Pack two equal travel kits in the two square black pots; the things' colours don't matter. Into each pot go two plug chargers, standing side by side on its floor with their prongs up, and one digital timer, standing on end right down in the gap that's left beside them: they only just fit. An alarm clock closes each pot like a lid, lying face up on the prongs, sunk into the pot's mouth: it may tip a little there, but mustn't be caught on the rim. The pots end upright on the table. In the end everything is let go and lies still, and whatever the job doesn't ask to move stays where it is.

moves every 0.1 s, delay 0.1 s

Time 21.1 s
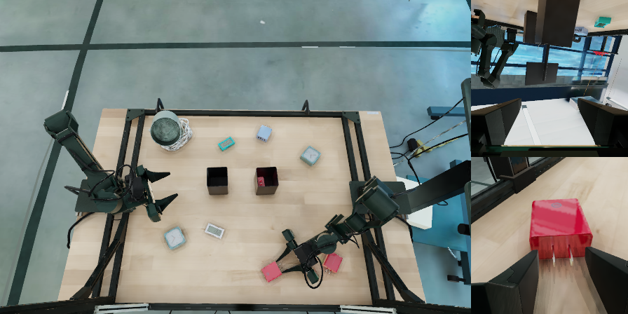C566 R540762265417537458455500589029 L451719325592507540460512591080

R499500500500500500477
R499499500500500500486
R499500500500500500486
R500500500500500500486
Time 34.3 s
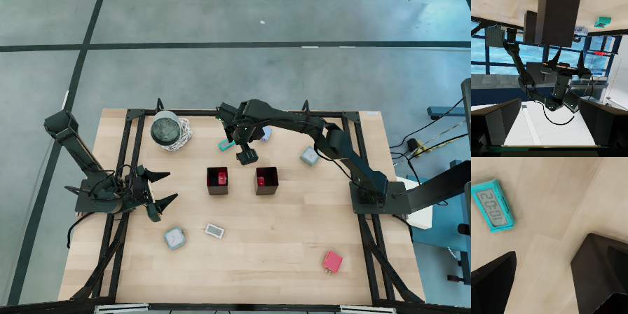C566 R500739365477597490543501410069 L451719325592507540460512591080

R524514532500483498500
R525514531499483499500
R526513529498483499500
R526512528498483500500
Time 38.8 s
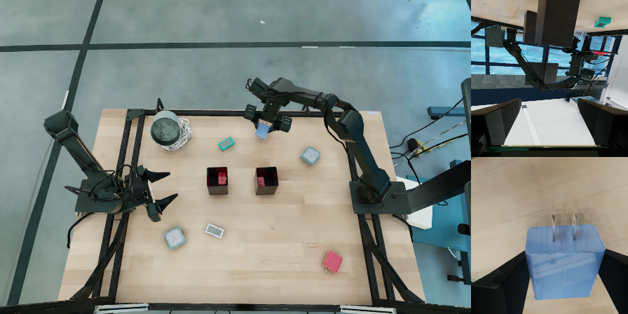C566 R529756395485598489595511471048 L451719325592507540460512591080

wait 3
R496497500507496501490
R494496500514492503490
R492496500517490503490
R493495500517490503490
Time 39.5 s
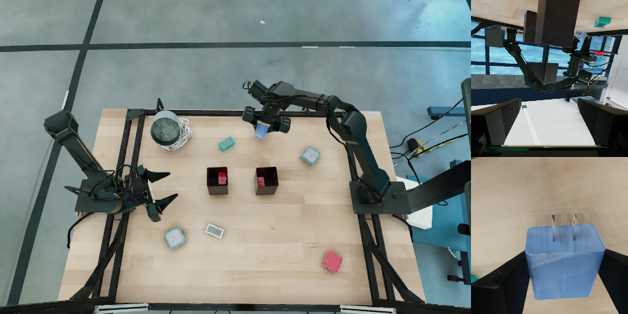C566 R527755394483598499596517479048 L451719325592507540460512591080

R493495500517490503490
R493496500517490503490
R492496500517490504490
R492496500517490504490
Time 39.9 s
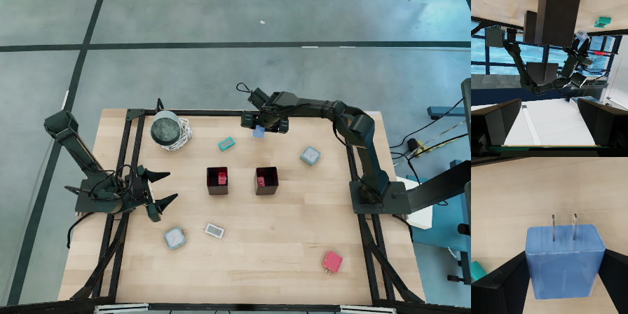C566 R525754394477595519597524498048 L451719325592507540460512591080

R493498499517490503490
R492496500517490503490
R493497500517491503490
R492498500517490504490
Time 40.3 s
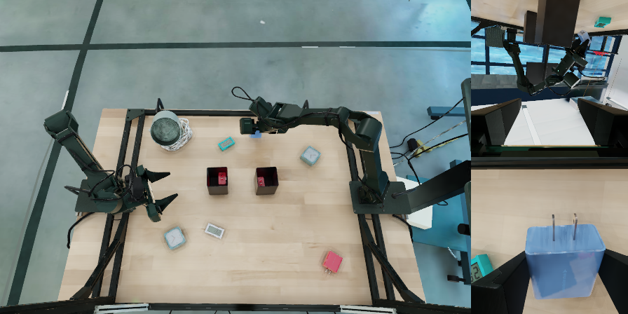C566 R522753394469588536595526519048 L451719325592507540460512591080

R492498500517490504490
R493499500517490503490
R493498500517491503490
R492498499517491504490
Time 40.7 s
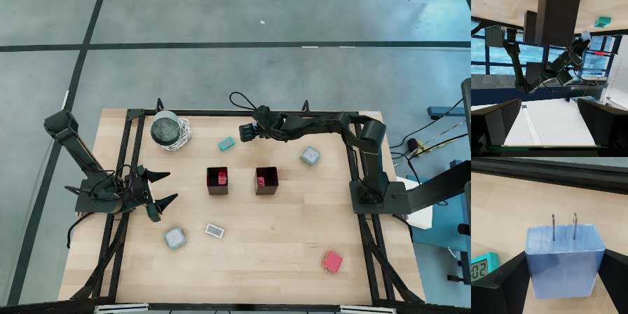C566 R519753394458576550589524538048 L451719325592507540460512591080

R492500500517490504490
R491499499517490504490
R493501500517490503490
R493501499517491503490
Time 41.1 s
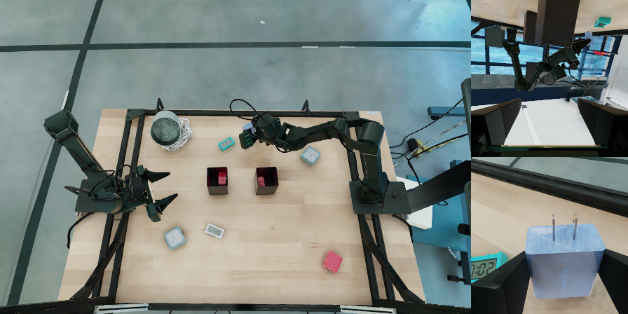C566 R515753394446560559581518555048 L451719325592507540460512591080

R492502499517491504490
R493505500517491503490
R492507499517490503490
R492506499517490503490
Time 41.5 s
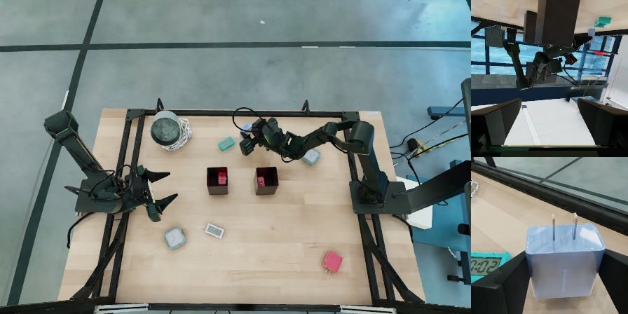C566 R512755394436543564572506569048 L451719325592507540460512591080

R496506499510494502490
R499506499503498500490
R501506500499500499514
R500502500500500500513
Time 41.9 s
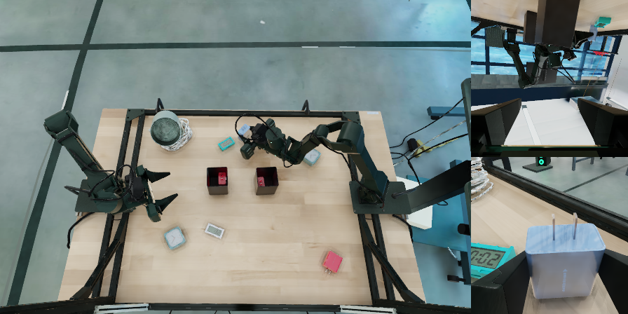C566 R510757394430535563566499575048 L451719325592507540460512591080

R500500500500500500512
hold
hold
hold
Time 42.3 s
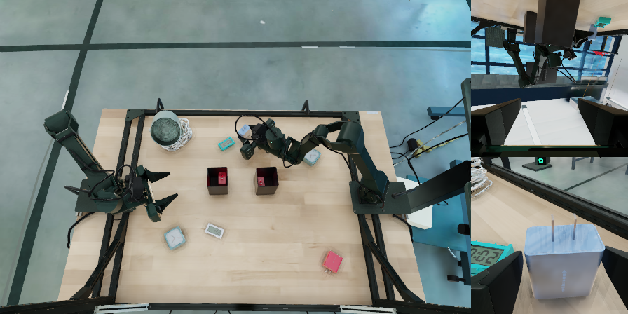C566 R511758394430535563567499575059 L451719325592507540460512591080

hold
R500497500495500494500
R501495500490500488500
R501493500487500485500
R502495499487500485500
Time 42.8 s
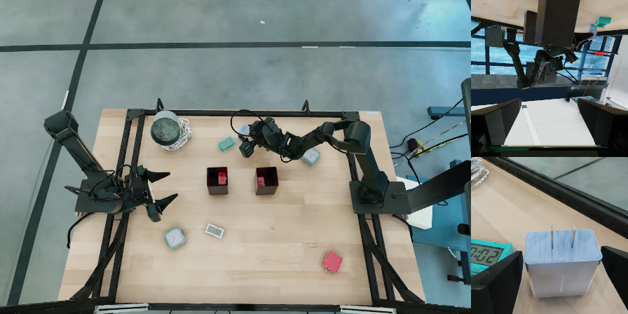C566 R511756394435547559567498575059 L451719325592507540460512591080

R500492499487500486500
R501493499487500485500
R502493499487500485500
R502494499487500485500
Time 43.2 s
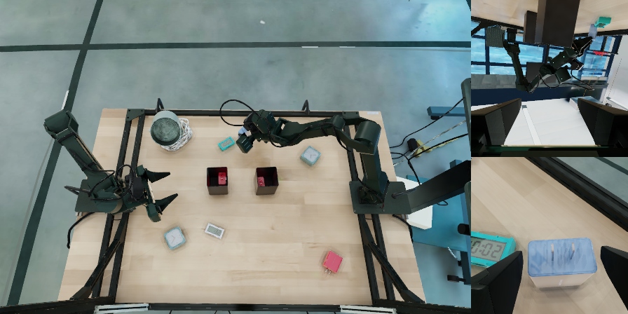C566 R511753393447569549566498575059 L451719325592507540460512591080

R502493499487500485500
R501493498487500485500
R501496498492500491460
R501499499497500497460
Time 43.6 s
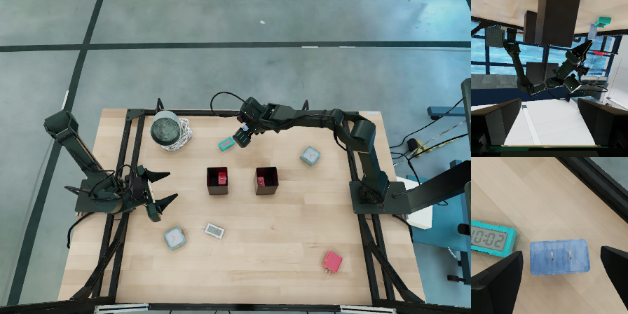C566 R512749393462585535566498575054 L451719325592507540460512591080

R500502500500500499460
R500501500500500500472
R500501500500500500485
R501501499500500500486
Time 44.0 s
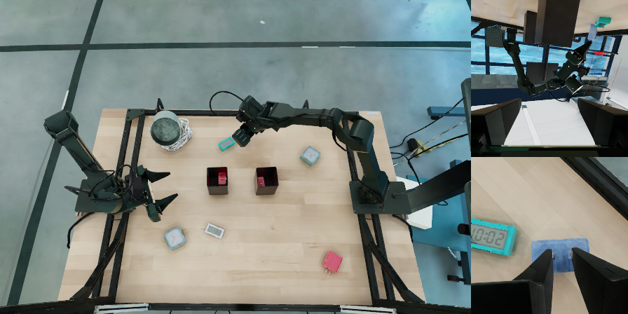C566 R512749393463586534566499575015 L451719325592507540460512591080

R500500500500500500486
R500501500500500499486
R500494500
R500488500
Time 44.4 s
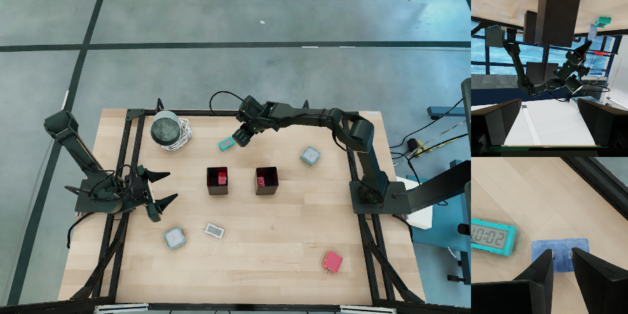C566 R512749393463587534566499575015 L451719325592507540460512591080

R500492500
R500495500
hold
hold
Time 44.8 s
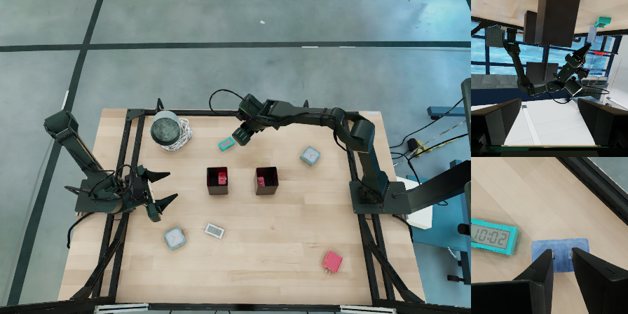C566 R512747393464587534566498575015 L451719325592507540460512591080

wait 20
R490492491500495501490
R466472462501483503490
R444446427503469506490
R438427395504458508490
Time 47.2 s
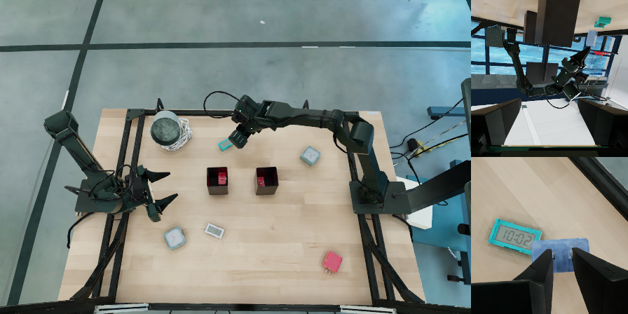C566 R504740384457585529555499584015 L451719325592507540460512591080

R450421384505456509490
R470431395504462508490
R487455430503475505490
R497482470501489502490
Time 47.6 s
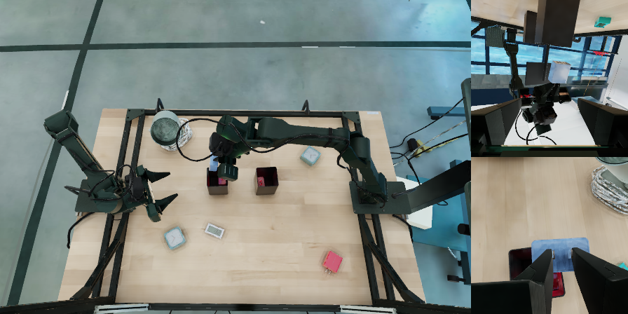C566 R485712343438578503502497600015 L451719325592507540460512591080

R500497495
R501501502
hold
hold
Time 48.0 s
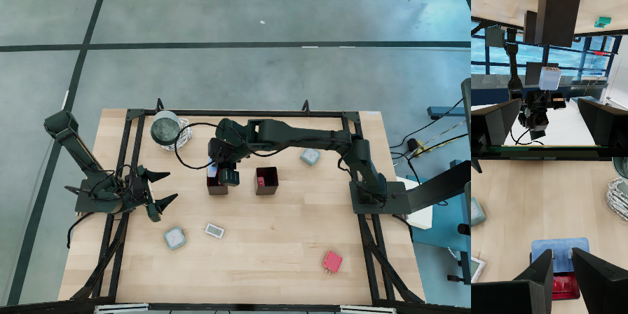C566 R485710339437578500497497600015 L451719325592507540460512591080

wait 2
R500506500500500499490
R500511501
R500515500500500497490
R500516500500500497490
R500515501500501498490
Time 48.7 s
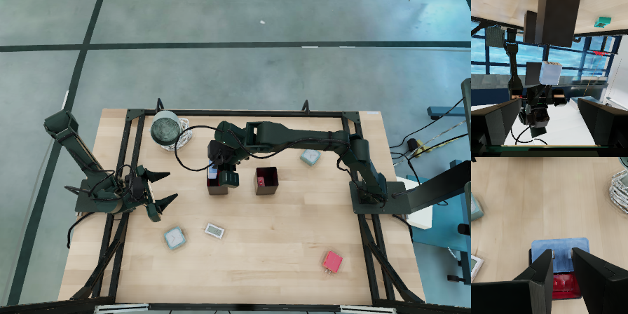C566 R485714339439579500497497600015 L451719325592507540460512591080

R500516500500501498490
R500515499499500497490
R500515501
R500510501
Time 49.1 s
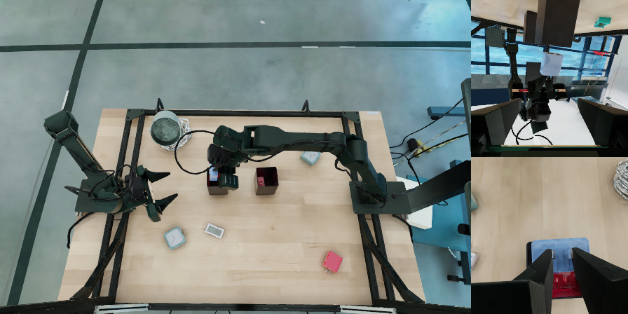C566 R485720339442581500497498600015 L451719325592507540460512591080

R499510500500500498490
R497512501
R497513501500500498490
R498515501
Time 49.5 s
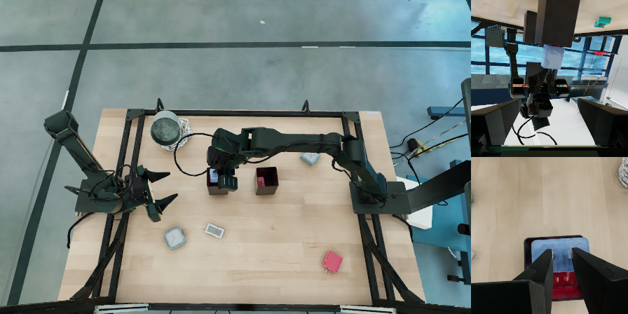C566 R485725339444583500497498600015 L451719325592507540460512591080

R497514502500500498490
R497515501
R497514503500500498490
R497515502
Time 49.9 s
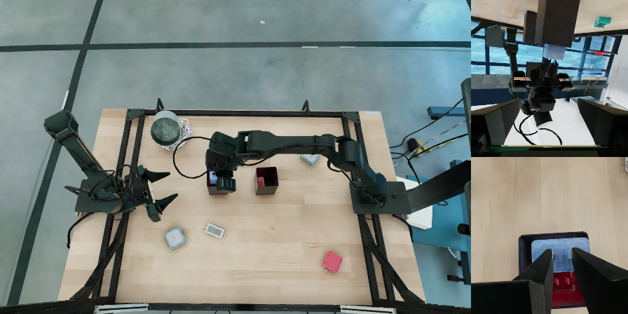C566 R484730340446584500497498600015 L451719325592507540460512591080

R498509502
R499510501
R499512501500500498490
R499515501
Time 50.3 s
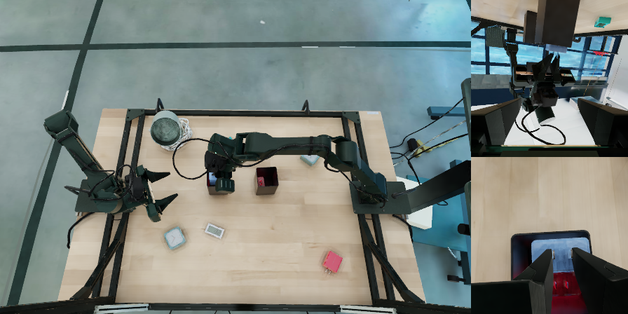C566 R483735340447585500497498600015 L451719325592507540460512591080

R499515501
R500516501500500498490
R500516500
R500511500
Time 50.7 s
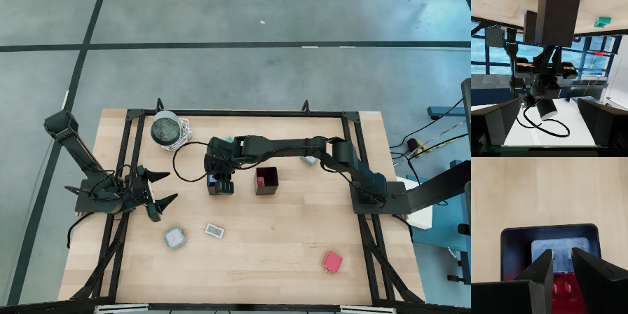C566 R483741341449586500497499600015 L451719325592507540460512591080

R500508500
R500507501
R500505500
R500503500
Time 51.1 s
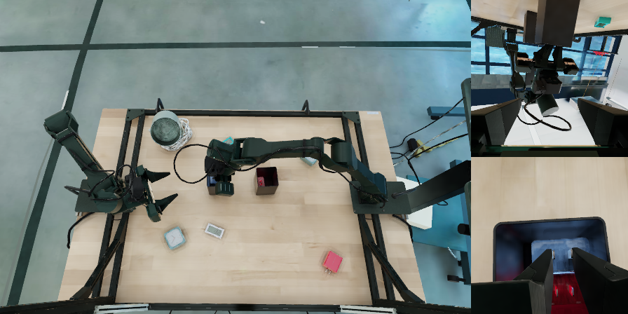C566 R483744341450586500497499600015 L451719325592507540460512591080

R500502500500500499514
R500501500500500499505
hold
hold
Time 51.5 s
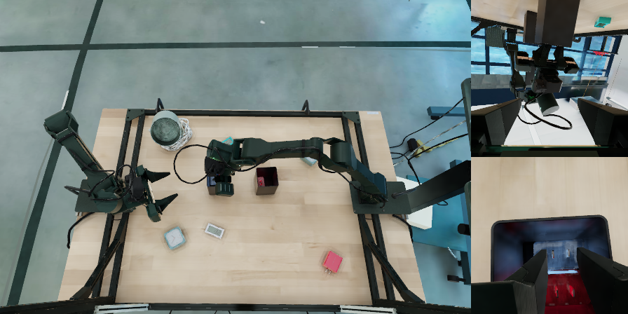C566 R483745341450587500497499600021 L451719325592507540460512591080

hold
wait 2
R500495501
R500490500
R500488500
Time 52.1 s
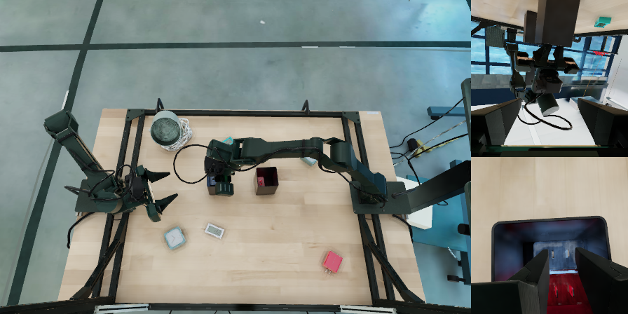C566 R483744341450587500497499600020 L451719325592507540460512591080

R500488500
R501488500
R501488500
R500488500500500501540
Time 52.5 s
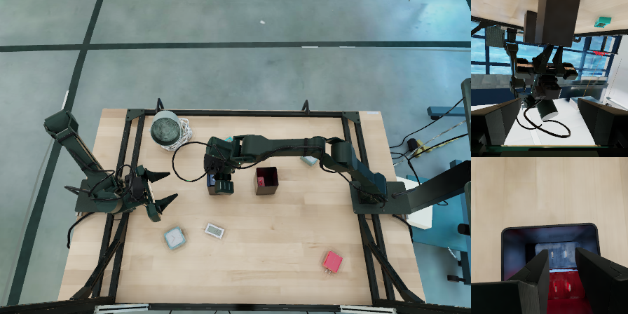C566 R483739341450587500497499600020 L451719325592507540460512591080

R500488499500500501540
R500487500499500500538
R500486500500500500519
R500484499500500500508
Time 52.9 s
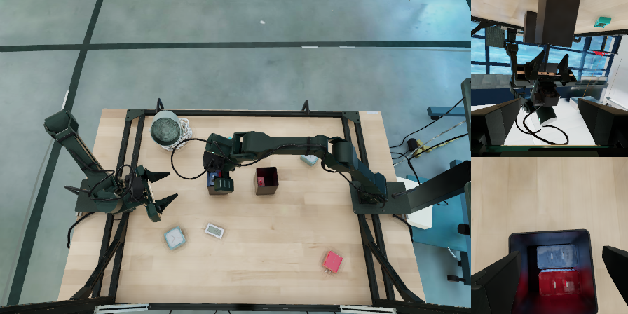C566 R483734341450586500497499600065 L451719325592507540460512591080

R501485500
R501491500
R500497500
hold
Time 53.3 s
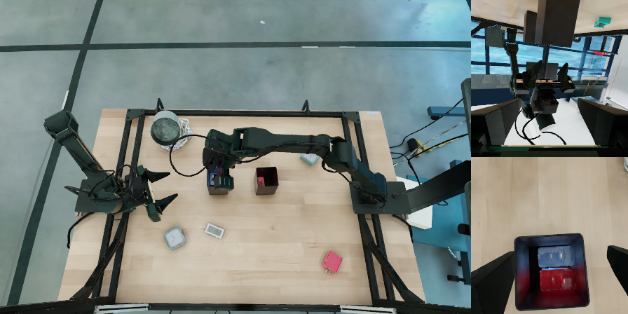C566 R483729341450587500497499600069 L451719325592507540460512591080

hold
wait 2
R502502494500499499500
R507506478499496497500
R515512455499492493500
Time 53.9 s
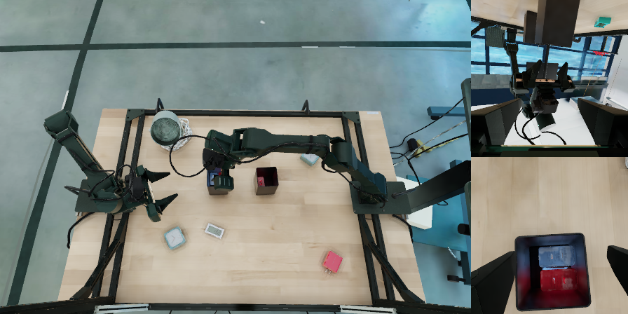C566 R484730339451587499496499600069 L451719325592507540460512591080

R525517435500488489500
R537521420501485486500
R551522412502483484500
R565523410503481482500
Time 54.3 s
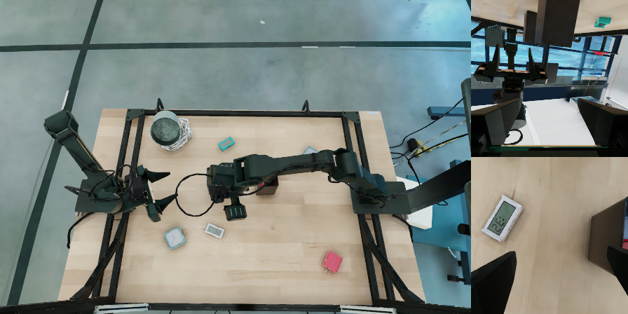C566 R495736312466594492479500598069 L451719325592507540460512591080

R578522414506479481500
R589521423508478480500
R597518435510478481500
R599515449512478483500
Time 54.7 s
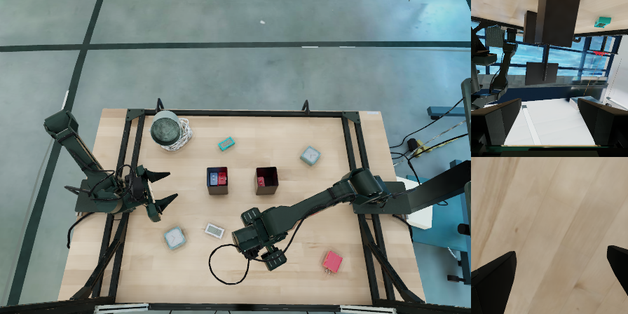C566 R527743279494600494451502587069 L451719325592507540460512591080

R597512465513478485500
R591508478514479487500
R583505491514481488500
R571502499513484491500
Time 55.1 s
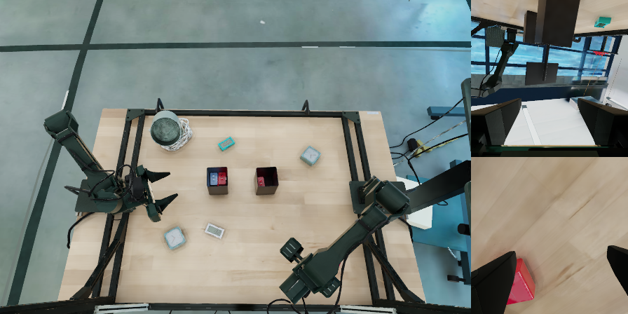C566 R564747266513598513427501569069 L451719325592507540460512591080

R556501504511487494500
R540500506508490496500
R523500505505494497500
R509500503502498499500
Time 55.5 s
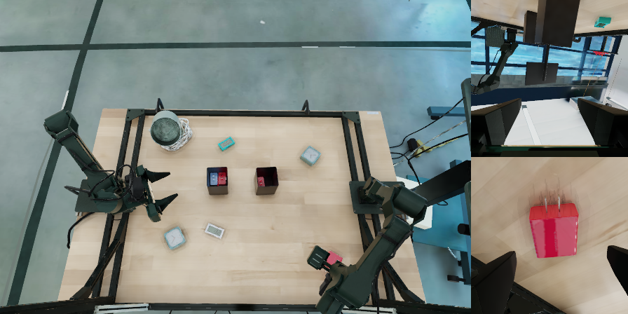C566 R584747266517594528417499555069 L451719325592507540460512591080

hold
hold
hold
hold
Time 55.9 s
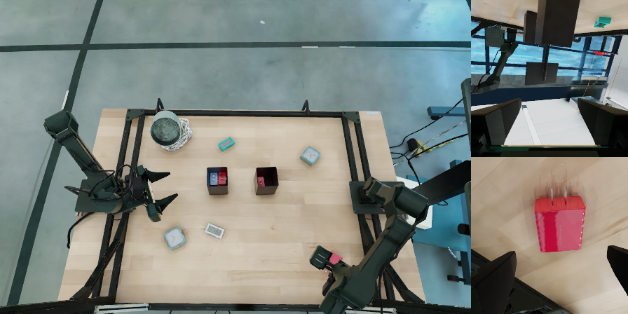C566 R585747267517594529416499554069 L451719325592507540460512591080

R500506500
R499512501500499500500
R500514502
R500514501
R500515502
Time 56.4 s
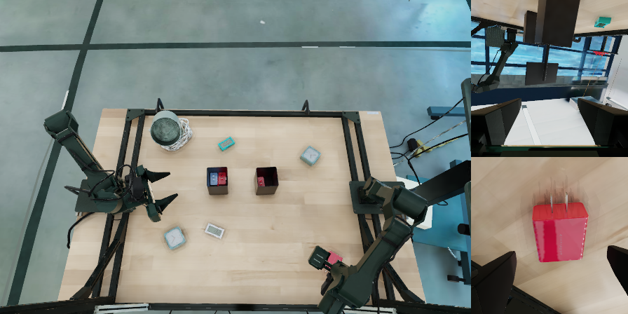C566 R585751267517594529416499554069 L451719325592507540460512591080

R500514502500499500500
R500514501
R500515500
R501516502
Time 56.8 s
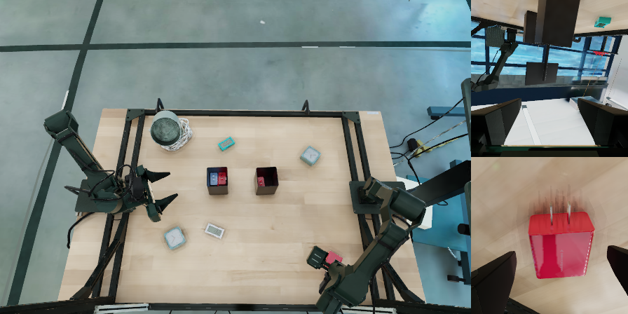C566 R585756268517594529416498553069 L451719325592507540460512591080

R501515501
R501509501
R500503499500500500460
R500500500500500500460
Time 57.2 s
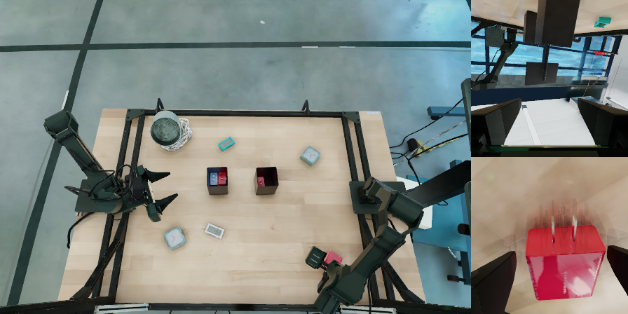C566 R585761268517594529416498553064 L451719325592507540460512591080

R500500499500500500460
R500500500500500500460
R500500500500500500460
R500501501500499500460
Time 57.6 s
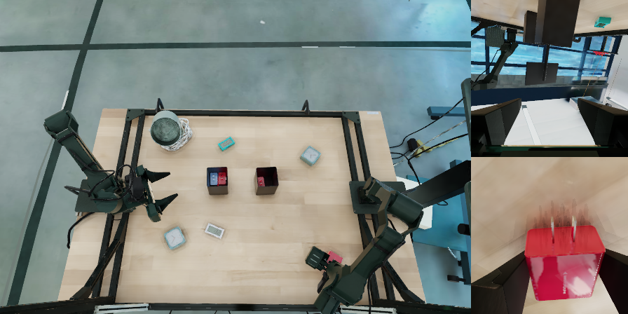C566 R585761268517594530415498553048 L451719325592507540460512591080

R500498500
R501495501
R497492503494499503490
R493491506487498506490
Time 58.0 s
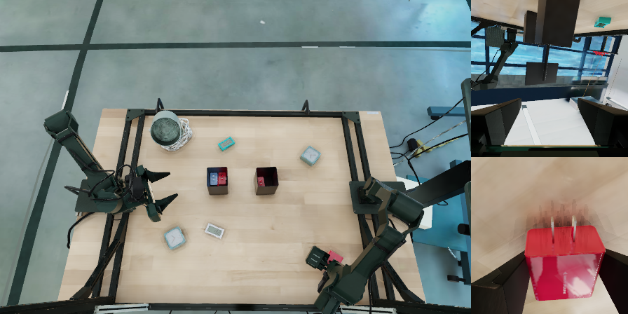C566 R585760269516594529415499553048 L451719325592507540460512591080

R495494506489499505490
R494495505488499506490
R494493507486498507490
R494495506487498506490
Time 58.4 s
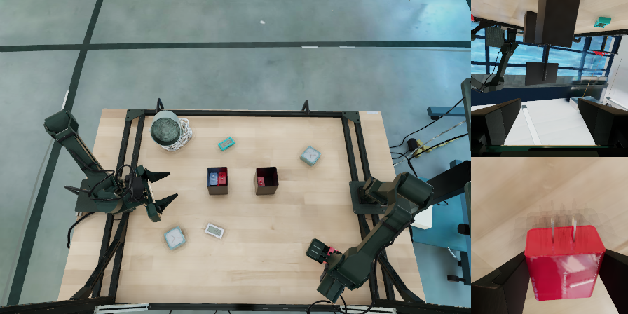C566 R583757272508599513414500552048 L451719325592507540460512591080

R495497503491498504490
R498498503494499503490
R498498503494499503490
R497498502494499502490
